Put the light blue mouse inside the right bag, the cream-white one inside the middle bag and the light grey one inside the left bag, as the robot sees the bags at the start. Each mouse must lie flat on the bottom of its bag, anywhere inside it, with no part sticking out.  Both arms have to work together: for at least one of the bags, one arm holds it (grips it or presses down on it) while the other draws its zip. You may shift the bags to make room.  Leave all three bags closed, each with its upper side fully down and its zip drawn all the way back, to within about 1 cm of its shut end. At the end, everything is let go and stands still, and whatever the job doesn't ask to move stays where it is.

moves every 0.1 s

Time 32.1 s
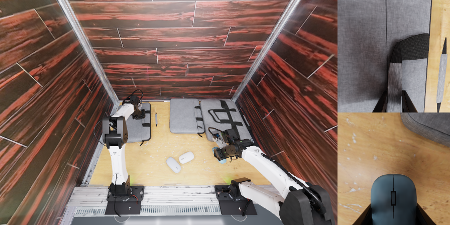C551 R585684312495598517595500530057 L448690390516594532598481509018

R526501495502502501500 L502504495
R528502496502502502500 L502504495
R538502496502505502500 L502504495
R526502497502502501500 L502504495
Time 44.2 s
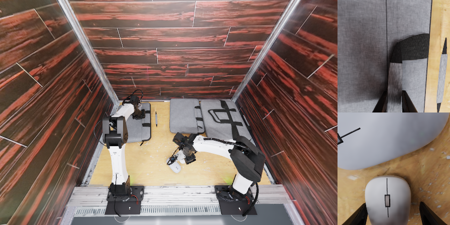C551 R530695311499600501459499591075 L448690390515594532598481510018

R504505496 L502504496
R505505495 L502504496
R505505495 L502503497
R505505495 L502504496
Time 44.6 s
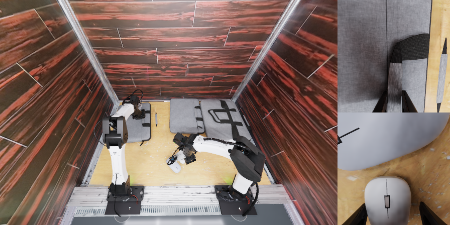C551 R530696311499600501459499591075 L448690390515594532598481510018

R504504496 L502503497
R503503497 L502503497
R502502498 L502504496
L502503496
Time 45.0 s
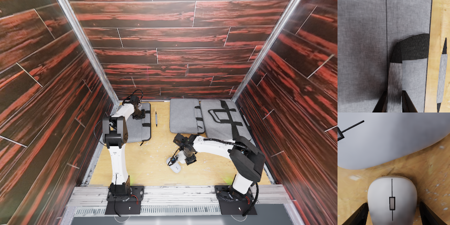C551 R532696310500600500459500591075 L448690390515594532598481510018

L502504496
L502503497
L502503497
R499499500500501500495 L502504497
R499500500500501500495 L502503497
R500499500500501500490 L502503497
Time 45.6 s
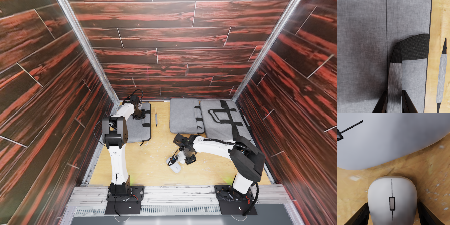C551 R532696310500600500459500591071 L448690390515594532598481510018

R500499500500500500490 L502503496
R500499500500500500490 L502504496
R499499500500500500490 L502503497
R500499500500500500490 L502504497
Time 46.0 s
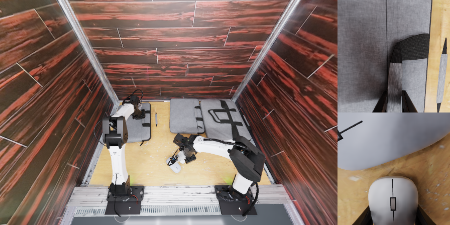C551 R532697310500600500460500592057 L448690390515594532598481510018

R499499500500500500490 L502503496
R500499500500500500495 L502503496
R500499500500500500495 L502503497
R500500500500500500495 L502504497
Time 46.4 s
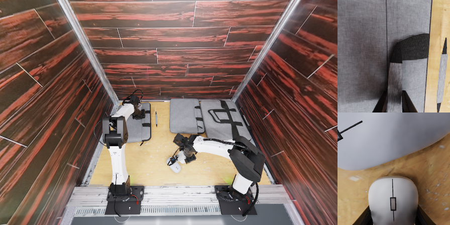C551 R532696310500600500460500592056 L448690390515594532598481510018

R500499500500500500505 L502503497
L502503496
L502504496
L502503497
L502503496
L502503496
L502503497
L502504496
L502503497
L502503496
L502503497
L502504496
R502480500 L502503496
R504460501 L502503497
R512455503501506501500 L502504497
R520458506502511502500 L502504496
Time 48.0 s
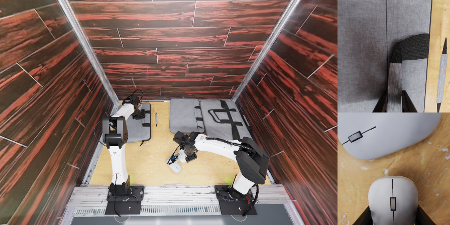C551 R532688310500600500461500592056 L448690390515594532598481510018

R533475505500518501500 L502503497
R541489506499523500500 L502503497
R543497504499526500500 L502504496
R542500503499527500500 L502504496
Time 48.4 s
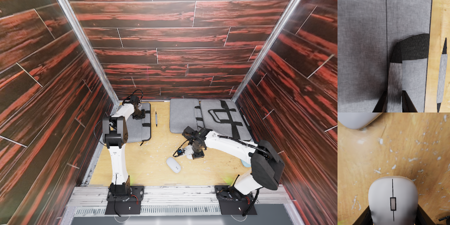C551 R545684312501600499483501599056 L448690390515594532598481510018

R539498505501527501500 L502504496
R538499506501528502500 L502503497
R538500506501528502500 L502504496
R537501507502527502500 L502503497
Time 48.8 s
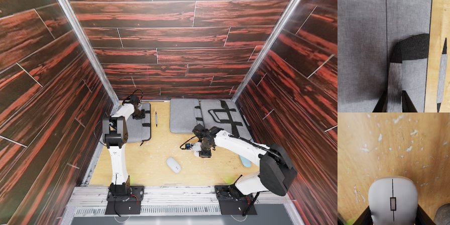C551 R556684314501600498509502600056 L448690390515594532598481510018

R537502507502527501500 L502503497
R537503507502527501500 L502504496
R534507508502525502500 L502504497
R530510508503522502500 L502503497
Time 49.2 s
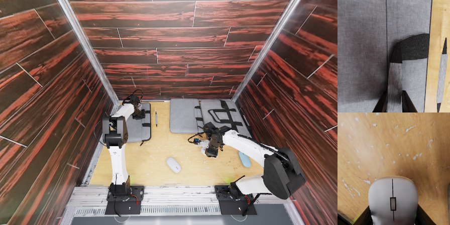C551 R568685316502600497537502593056 L448690390515594532598481510018

R519509506503515502500 L502503496
R509512506504508502500 L502503497
R503514507505504502500 L502504496
R503516506504502502500 L502503497
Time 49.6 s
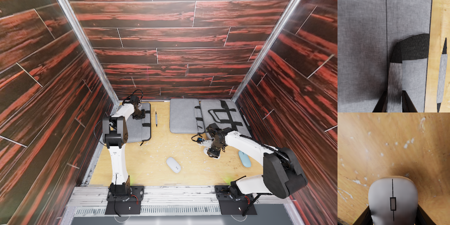C551 R574689316501600497548502588056 L448690390515594532598481510018

R502516506504501502500 L502503496
R502515507503501502500 L502503496
R502512506 L502503497
R501511505 L502504496
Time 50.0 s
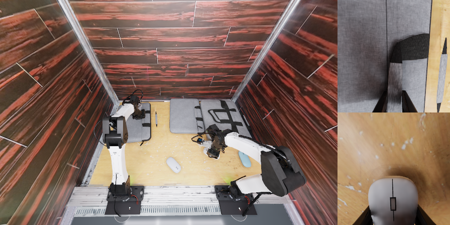C551 R574692317501600498549502587056 L448690390515594532598481510018

R501511504 L502503497
R500513503 L502504496
R501514502 L502504496
R501511503 L502503497
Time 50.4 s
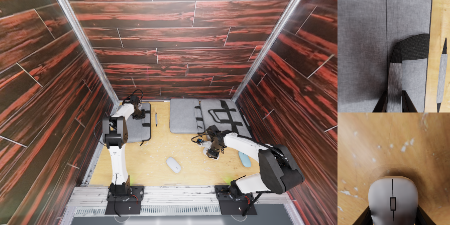C551 R574694317500600498549501587056 L448690390515594532598481510018

R501508503 L502503497
R500505503 L502503497
R501505502 L502503497
R501505501 L502504497
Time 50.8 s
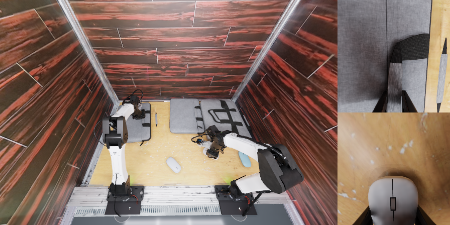C551 R574695317500600499550501587056 L448690390515594532598481510018

R501505501 L502503497
R501503501 L502504496
R500502501 L502503497
L502503496
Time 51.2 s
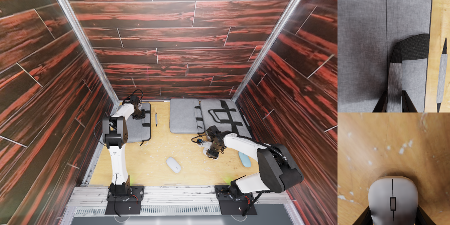C551 R574696317499600499549501587056 L448690390515594532598481510018

L502503497
L502503497
L502504496
L502504497
L502503497
L502503497
L502503497
L502503497
L502503497
R501499500500500499520 L502503497
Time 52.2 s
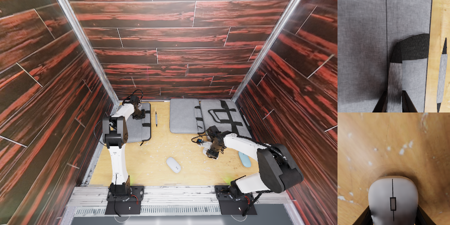C551 R574696318499600500549501587056 L448690390515594532598481510018

R501497500500500499520 L502503497
R501479499500500499512 L502503496
R501461499 L502503496
R490448499501502500500 L502504497
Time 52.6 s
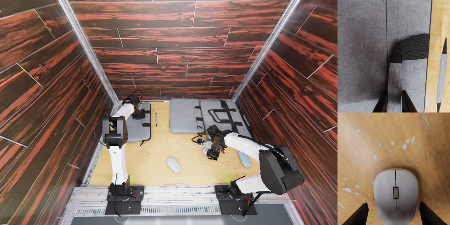C551 R574691317500600498549502587075 L448690390515594532598481510018

R480443498502504500500 L502503497
R469461489500506500500 L502503497
R464479482498509499500 L502504496
R464490481498511499500 L502504496
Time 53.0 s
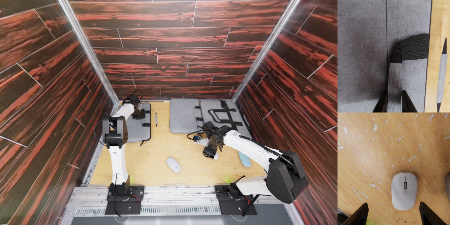C551 R564681315499600500549501587075 L448690390515594532598481510018

R462493486499513500500 L502504496
R460493492500514500500 L502503497
R459494494501514500500 L502504496
R458494493501514501500 L502503496
